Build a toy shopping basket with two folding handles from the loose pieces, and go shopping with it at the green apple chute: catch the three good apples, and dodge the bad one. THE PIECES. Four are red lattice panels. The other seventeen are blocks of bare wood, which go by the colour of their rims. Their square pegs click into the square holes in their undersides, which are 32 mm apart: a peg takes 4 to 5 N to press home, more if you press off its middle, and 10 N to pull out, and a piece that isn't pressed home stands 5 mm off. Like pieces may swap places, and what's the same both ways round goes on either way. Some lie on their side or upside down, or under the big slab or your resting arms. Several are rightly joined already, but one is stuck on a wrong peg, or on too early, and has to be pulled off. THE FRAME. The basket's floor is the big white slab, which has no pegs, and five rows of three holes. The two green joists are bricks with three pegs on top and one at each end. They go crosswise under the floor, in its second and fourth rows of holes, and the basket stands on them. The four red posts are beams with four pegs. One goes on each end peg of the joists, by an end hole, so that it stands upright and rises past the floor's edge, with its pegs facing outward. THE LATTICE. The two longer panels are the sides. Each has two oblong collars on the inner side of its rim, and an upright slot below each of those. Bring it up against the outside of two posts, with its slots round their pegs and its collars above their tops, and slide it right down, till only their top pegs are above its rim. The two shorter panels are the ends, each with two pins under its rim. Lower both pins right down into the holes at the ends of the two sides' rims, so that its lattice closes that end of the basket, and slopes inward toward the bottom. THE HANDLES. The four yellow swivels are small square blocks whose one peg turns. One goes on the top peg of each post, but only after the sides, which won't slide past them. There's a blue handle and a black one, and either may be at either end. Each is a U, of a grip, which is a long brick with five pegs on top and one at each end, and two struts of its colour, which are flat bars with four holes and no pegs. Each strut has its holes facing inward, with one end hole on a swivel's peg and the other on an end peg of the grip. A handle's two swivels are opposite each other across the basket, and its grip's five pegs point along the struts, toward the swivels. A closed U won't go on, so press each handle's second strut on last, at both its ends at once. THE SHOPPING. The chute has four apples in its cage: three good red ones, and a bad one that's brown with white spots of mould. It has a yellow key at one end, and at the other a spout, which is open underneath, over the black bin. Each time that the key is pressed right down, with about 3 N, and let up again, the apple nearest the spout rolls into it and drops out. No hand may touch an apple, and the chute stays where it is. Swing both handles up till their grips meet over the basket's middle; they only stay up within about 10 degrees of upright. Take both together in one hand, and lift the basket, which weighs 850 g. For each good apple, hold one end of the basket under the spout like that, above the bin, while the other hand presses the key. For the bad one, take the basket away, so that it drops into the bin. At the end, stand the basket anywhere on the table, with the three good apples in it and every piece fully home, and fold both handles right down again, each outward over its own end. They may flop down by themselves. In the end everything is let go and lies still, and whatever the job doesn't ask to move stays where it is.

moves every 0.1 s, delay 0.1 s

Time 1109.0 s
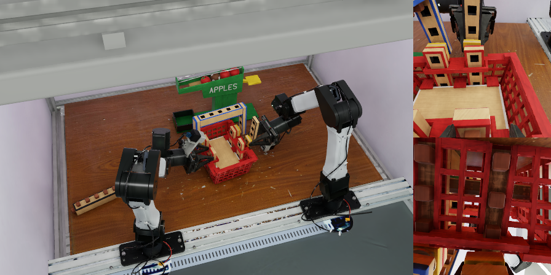C548 R542763486411526463540506408031 L509757467590525536538499407044

R501497496492500499490 L503506510499495501500
R501497496492500500490 L503508510499495501500
R501497497492500500490 L503509511498495502500
R501497497492500499490 L502509510498495502500
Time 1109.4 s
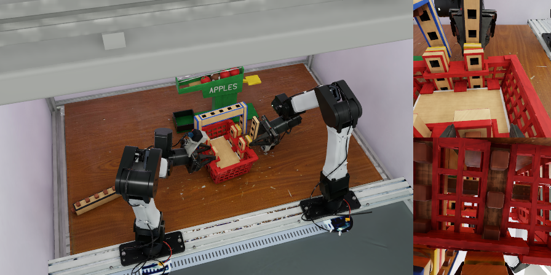C548 R542763485411526463540506409031 L510757468590524537538501407044

R501497497492501499490 L502509509497496502500
R500497497492500499490 L502509508497496502500
R500497496492500499490 L502509507497496502500
R500497496492500499490 L502509507496496502500
